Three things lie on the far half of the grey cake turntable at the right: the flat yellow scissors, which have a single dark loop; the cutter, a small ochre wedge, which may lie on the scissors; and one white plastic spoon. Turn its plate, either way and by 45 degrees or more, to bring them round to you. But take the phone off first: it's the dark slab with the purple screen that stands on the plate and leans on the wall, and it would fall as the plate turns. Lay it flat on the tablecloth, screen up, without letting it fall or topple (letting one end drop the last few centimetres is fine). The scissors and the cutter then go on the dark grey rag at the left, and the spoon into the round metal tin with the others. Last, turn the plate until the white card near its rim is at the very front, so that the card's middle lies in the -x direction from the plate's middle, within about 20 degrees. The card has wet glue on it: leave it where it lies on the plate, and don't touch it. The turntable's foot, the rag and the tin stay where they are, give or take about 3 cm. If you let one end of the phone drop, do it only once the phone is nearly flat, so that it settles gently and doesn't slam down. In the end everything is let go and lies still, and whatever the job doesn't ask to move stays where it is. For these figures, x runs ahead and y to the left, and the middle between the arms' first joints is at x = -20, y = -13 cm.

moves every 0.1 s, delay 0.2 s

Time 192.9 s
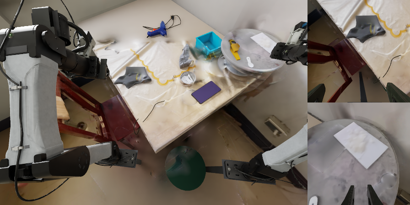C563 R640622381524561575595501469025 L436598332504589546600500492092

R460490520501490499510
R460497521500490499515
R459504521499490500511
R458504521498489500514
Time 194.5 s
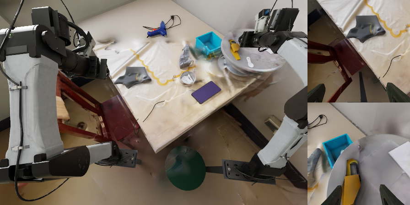C563 R609619400504558582600500496061 L436598332504589546600500492092

R488505505
R489506504
R490505503
R492504502
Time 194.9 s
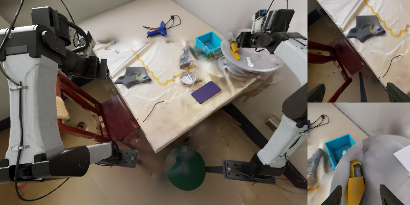C563 R606620401502557582600500497061 L436598332504589546600500492092

R493503501
R494503501
R493503501
R493503501
R495503501
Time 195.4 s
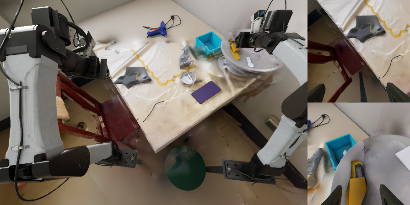C563 R606620402502557582600500498061 L436598332504589546600500492092

R498502501
hold
hold
hold
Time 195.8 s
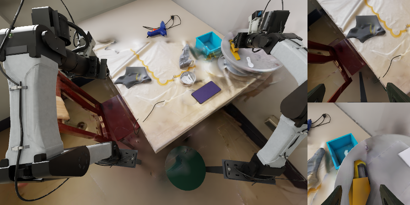C563 R604621402502557582600500498061 L436598332504589546600500492092

hold
hold
hold
hold
hold
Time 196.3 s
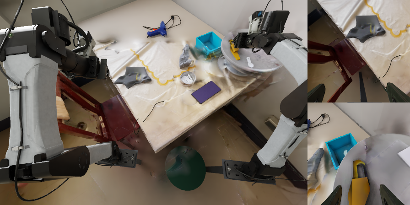C563 R604621402503557582600500497061 L436598332504589546600500492092

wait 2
R500508500498499500500
R500514500496499500500
R500519500495498500500
R500519500495498500500
R500513499497498500500
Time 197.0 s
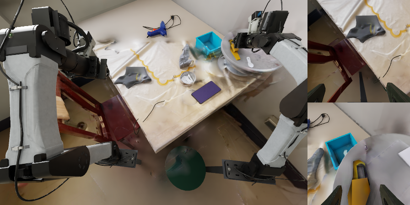C563 R604622403503558581600500497061 L436598332504589546600500492092

R501510499
R501510499498499500500
R501513499497499500500
R501515499496499500500
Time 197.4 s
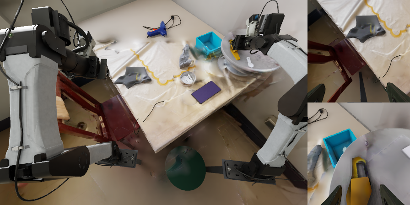C563 R604626403502560580600500497061 L436598332504589546600500492092

R501515499497499500500
R501511499
R501507499
R501507498
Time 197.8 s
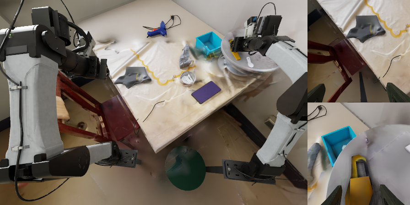C563 R604629403502562579600500497061 L436598332504589546600500492092

R501507498
R501507498
R501507498
R501507498
R501507498
R501507498
R500507498
R500505499
R500503499
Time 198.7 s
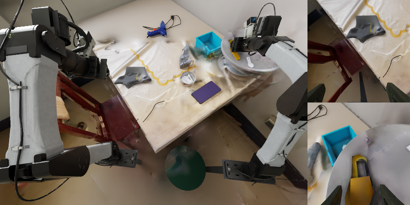C563 R604629403502562578600500498061 L436598332504589546600500492092

hold
R500500500499500500462
R500499500500500500462
R500499500500500500482
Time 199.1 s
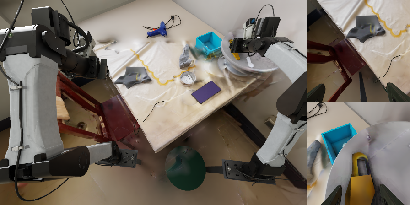C563 R604630403501563578600500498051 L436598332504589546600500492092

R500499500500500500488
R500498500500500500488
R500499500500500500488
R500483498503500500490
R500467497506500499490
R499451494509500499490
R499434491512500499490
R500435491512500499490
R500445493511500499490
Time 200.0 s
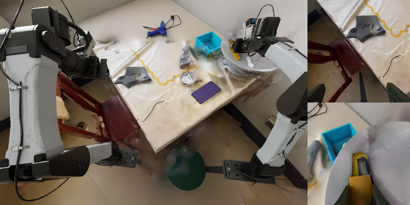C563 R604629402501563578600500499036 L436598332504589546600500492092

R500460495508500499490
R500471497506500500490
R500473497505500500490
R499473497505500500490
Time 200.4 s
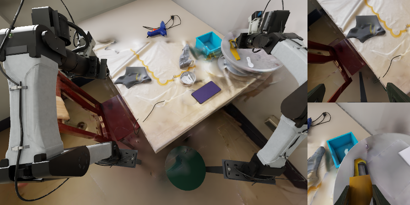C563 R604621401501558581600499499036 L436598332504589546600500492092

R499473497505500500490
R500476498505500500490
R500483499504500500490
R500493500
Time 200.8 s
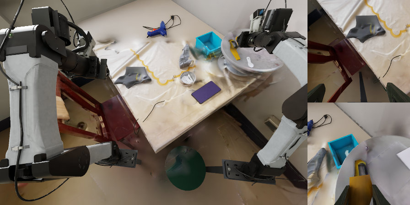C563 R604617401501556583600499499036 L436598332504589546600500492092

hold
R500503502
R500502502
R500502501
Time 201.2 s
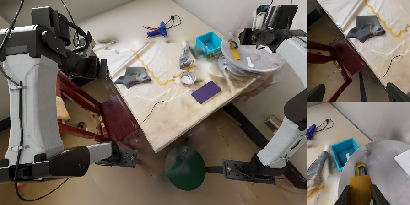C563 R603614400501554584600499499036 L436598332504589546600500492092

R500502501
R500503501
R500503501
R500504501
R500504500
R501504500
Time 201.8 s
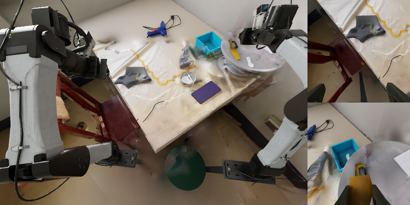C563 R603613400501554584600499499036 L436598332504589546600500492092

R492506504499499500490
R469512514500495500490
R437521526501489500490
R394537534501482500490
R358555532499477500490
R397548519498484500490
R387551509499484500490
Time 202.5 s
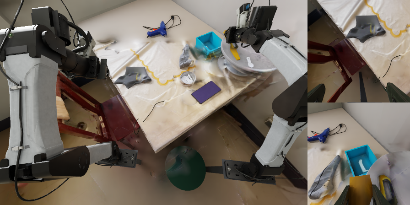C563 R581616409489549587599499513036 L436598332504589546600500492092

R368549500502482501490
R403539499501488501490
R376557479499483500490
R363560465500480501490
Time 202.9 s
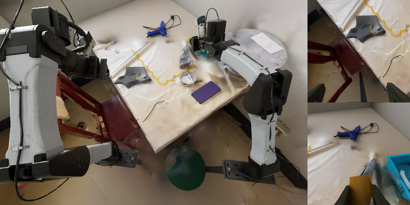C563 R538629411469546583593499536036 L436598332504589546600500492092

R406547475500487501490
R401555459498486500490
R403550453500486501490
R413546454501488501490
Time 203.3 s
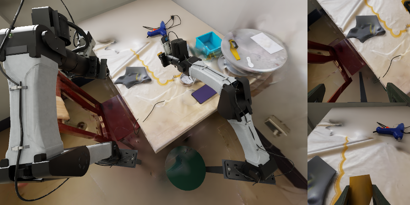C563 R496643400449544574582499557036 L436598332504589546600500492092

R437543461498492499490
R468531478498497499490
R493517496
R508509508499504500490
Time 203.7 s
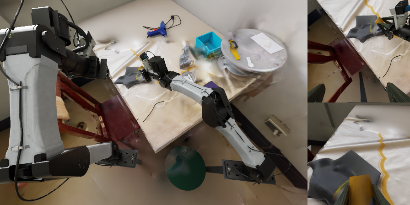C563 R468654384437542565572500570036 L436598332504589546600500492092

R510511509498504499490
R509511507498504499490
R507511506498503499490
R506512504498503498490
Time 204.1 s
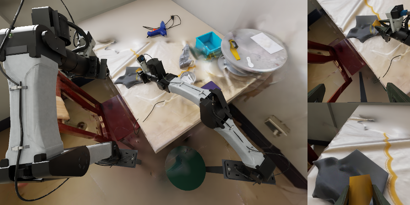C563 R466654383436541565571500570036 L436598332504589546600500492092

R504512503499502498490
R503511501
R501507500
R500503499
